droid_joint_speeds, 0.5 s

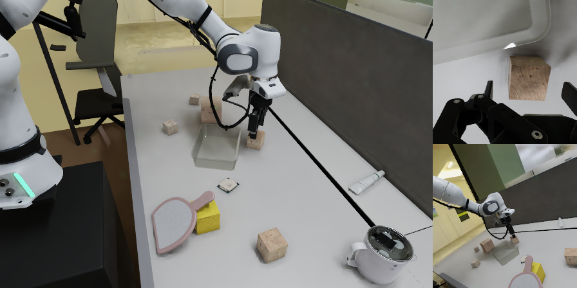R joints 37 54 -34 -95 40 137 24, 666 76 61, 0 0 -100, 66 75 0, 87. Camera 283 -641 607, 25 76 -60, 95 -31 1

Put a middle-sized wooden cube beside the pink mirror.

[-0.01, 0.09, 0.02, 0.05, 0.05, 0.03, 0.03, 0.00]
